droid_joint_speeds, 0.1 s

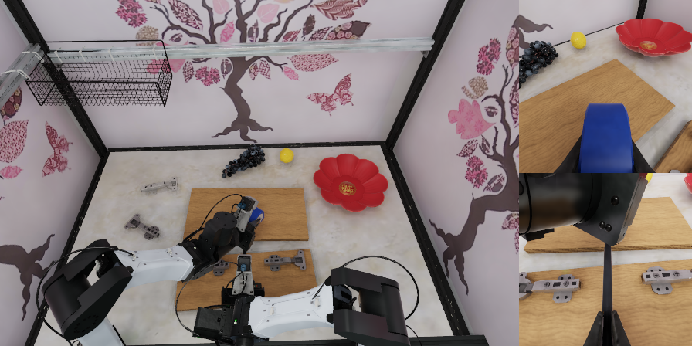R joints 83 101 57 -34 58 79, 182 -3 97, 85 0 -52, -3 -100 -5, 8. L joints -48 100 47 27 -9 -3, 343 -29 122, 72 -54 -43, -61 -79 -3, 30. Camera -115 -47 891, 63 -1 -77, -2 -100 -1

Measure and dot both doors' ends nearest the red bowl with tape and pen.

[-0.33, -0.39, 0.14, -0.45, -0.49, 0.24, 1.00, 0.01, 0.00, 0.00, 0.00, 0.01, 0.00, 1.00]
